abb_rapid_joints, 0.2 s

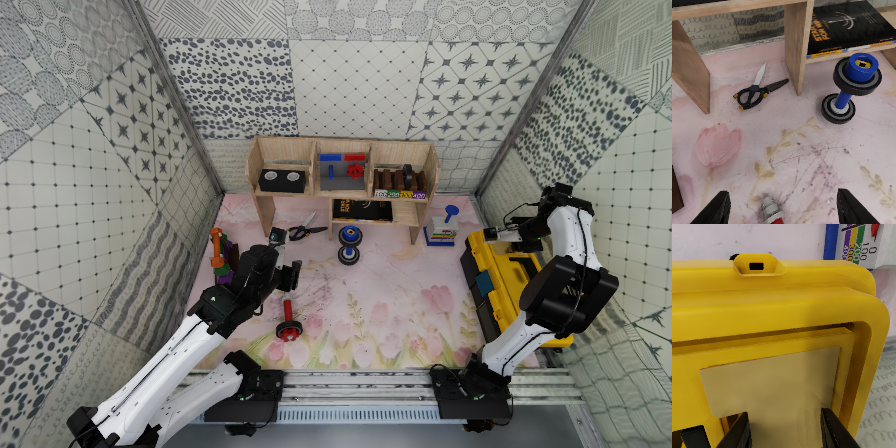R joints -30 102 96 -69 -8 -117, 356 -474 188, 27 -1 -96, 96 -2 27, 44. L joints -34 44 48 -40 -15 -8, 253 195 251, 78 -23 -57, -29 -96 -1, 68. Camera -122 72 881, 62 -1 -78, 0 -100 1
T_ROB_R: MoveAbsJ [-29.8,102.1,95.8,-69.1,-7.6,-117.0], vmax, fine, tool0;
T_ROB_R: g_MoveTo 44.1;
T_ROB_L: MoveAbsJ [-34.0,44.0,48.1,-39.7,-15.3,-8.4], vmax, fine, tool0;
T_ROB_L: g_MoveTo 68.4;

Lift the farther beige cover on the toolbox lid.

T_ROB_R: MoveAbsJ [-31.2,97.3,94.1,-65.0,-12.0,-117.4], vmax, fine, tool0;
T_ROB_R: g_MoveTo 44.7;
T_ROB_L: g_MoveTo 69.0;
